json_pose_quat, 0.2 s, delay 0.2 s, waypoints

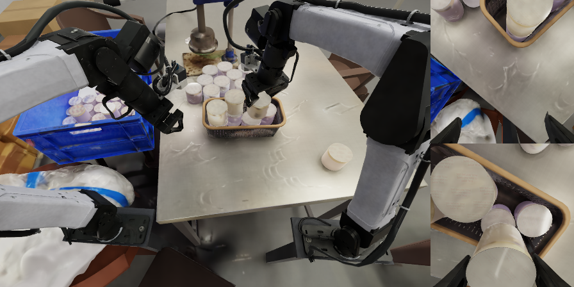R 358 -93 147, 12 8 -99, 52 -86 -1, 66. L 250 160 173, 29 -22 -93, -62 -79 0, 91. Camera -80 -1 562, 55 6 -83, 6 -100 -3
{"right": {"position": [0.358, -0.093, 0.147], "rotation": [0.022, -0.961, -0.268, -0.070], "gripper": 0.066}, "left": {"position": [0.250, 0.160, 0.173], "rotation": [0.059, 0.929, -0.320, 0.175], "gripper": 0.091}}

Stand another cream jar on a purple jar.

{"right": {"position": [0.356, -0.093, 0.141], "rotation": [0.023, -0.961, -0.268, -0.066], "gripper": 0.056}, "left": {"position": [0.250, 0.160, 0.174], "rotation": [0.058, 0.929, -0.318, 0.179], "gripper": 0.092}}
